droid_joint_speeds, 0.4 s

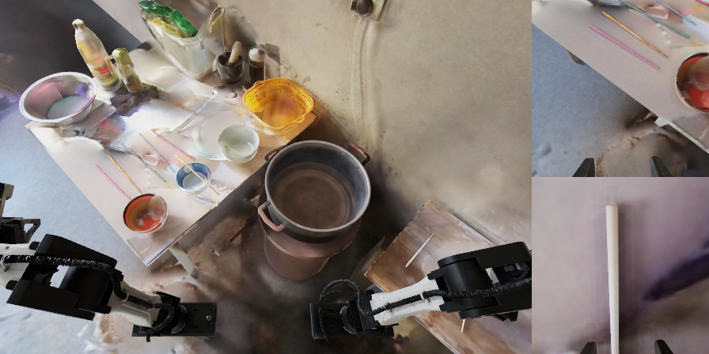R joints -83 107 67 -49 1 -51, 38 -559 29, -1 -3 -100, -53 -85 3, 35. L joints 81 97 96 -84 44 84, 165 522 252, 70 -5 -71, -8 -100 -1, 34. Camera -90 10 877, 52 -1 -86, 0 -100 2

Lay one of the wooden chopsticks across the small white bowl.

[0.00, 0.08, 0.01, -0.01, 0.00, 0.00, 0.61, 0.00, 0.00, 0.00, 0.00, 0.00, 0.00, 0.63]
